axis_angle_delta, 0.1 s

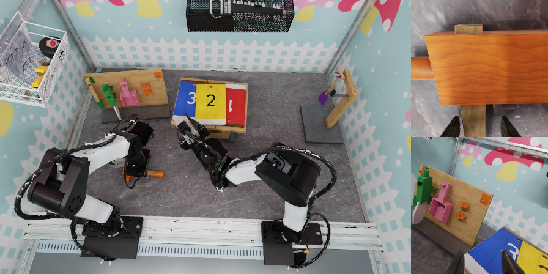R 319 76 211, 82 56 7, 51 -79 33, 37. L 206 231 19, 1 -1 -100, 100 -9 1, 39. Camera -139 -19 922, 48 2 -87, 4 -100 0

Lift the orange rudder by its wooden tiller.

right position: 0.0 0.0 0.0; gripper: 3.7
left position: -0.5 0.2 -0.4; rotation: 0.07 0.89 -0.45 0.9; gripper: 4.1
